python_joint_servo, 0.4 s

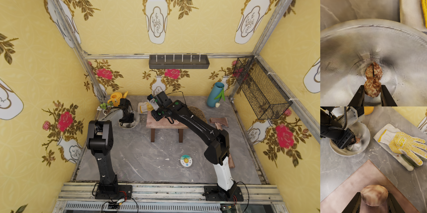R joints 44 121 122 -52 -1 -1, 401 77 216, 45 44 -78, 70 -71 0, 35. L joints -3 118 85 -37 -1 -2, 464 287 36, 34 -1 -94, 0 -100 1, 21. Camera -95 25 890, 63 3 -77, 1 -100 -2
right.servo_j([0.762, 2.119, 2.138, -0.906, -0.012, -0.011])
right.gripper.move(0.035)
left.servo_j([-0.052, 2.060, 1.483, -0.645, -0.009, -0.041])
left.gripper.move(0.021)

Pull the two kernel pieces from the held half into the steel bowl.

right.servo_j([0.762, 2.117, 2.131, -0.901, -0.012, -0.011])
right.gripper.move(0.054)
left.servo_j([-0.052, 2.058, 1.485, -0.652, -0.009, -0.041])
left.gripper.move(0.040)
